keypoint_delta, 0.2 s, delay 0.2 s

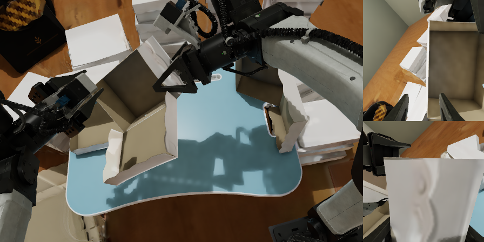R -93 456 315, -92 35 -19, 6 59 81, 74. L -226 426 294, 51 26 82, 56 62 -55, 40. Camera 697, -11 89 44, 99 13 0

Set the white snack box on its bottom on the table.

R500499500500500503498496495 L503500501504493499511497494
